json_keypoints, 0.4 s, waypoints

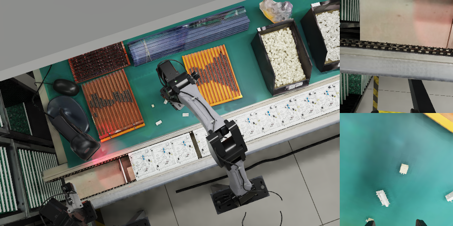R 423 -111 64, 7 7 -99, -89 -44 -9, 39. L 142 320 104, 17 2 -99, 10 -100 0, 30. Camera 149 -5 1337, 18 -6 -98, -33 -94 0
{"right": {"points": [415.2, -120.1, 183.6, 449.6, -98.1, 66.9, 396.9, -124.3, 61.4]}, "left": {"points": [121.8, 317.7, 222.1, 143.9, 294.9, 103.8, 139.2, 344.6, 103.9]}}

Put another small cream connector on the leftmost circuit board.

{"right": {"points": [428.1, -142.0, 181.4, 456.3, -127.8, 61.8, 398.2, -143.6, 61.3]}, "left": {"points": [122.7, 317.6, 223.0, 144.7, 294.9, 104.6, 139.9, 344.8, 104.7]}}
